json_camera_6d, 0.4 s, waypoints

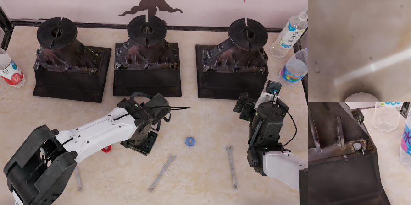R 328 -17 858, 28 -65 71, 95 27 -12, 93. L -47 134 870, -1 42 91, 91 38 -17, 35. Camera 873, 2 -43 -90
{"right": {"position": [0.328, -0.017, 0.858], "rotation": [0.110, -0.708, -0.697, 0.955, 0.270, -0.124], "gripper": 0.093}, "left": {"position": [-0.047, 0.134, 0.870], "rotation": [0.416, -0.825, 0.383, 0.909, 0.381, -0.169], "gripper": 0.035}}

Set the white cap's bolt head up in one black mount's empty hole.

{"right": {"position": [0.328, -0.017, 0.858], "rotation": [0.110, -0.708, -0.698, 0.955, 0.271, -0.124], "gripper": 0.093}, "left": {"position": [-0.047, 0.134, 0.869], "rotation": [0.420, -0.823, 0.382, 0.907, 0.384, -0.172], "gripper": 0.000}}
